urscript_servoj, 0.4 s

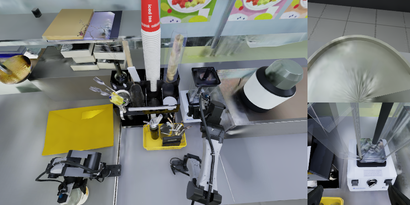R joints -20 53 66 -49 -15 -11, 278 -322 318, 83 -2 -56, -2 -100 1, 92. L joints 85 73 32 -62 -46 -108, -111 400 83, -73 -9 -67, -14 99 1, 86. Camera -85 -48 974, 53 -3 -85, -6 -100 -1
servoj([-0.3433, 0.9297, 1.1512, -0.8503, -0.2531, -0.1874]) # right
rq_move(0) # right
servoj([1.4886, 1.2718, 0.5506, -1.0859, -0.8070, -1.8878]) # left
rq_move(16) # left

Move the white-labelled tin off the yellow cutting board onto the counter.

servoj([1.4882, 1.2777, 0.5435, -1.0806, -0.7994, -1.8880]) # left
rq_move(56) # left
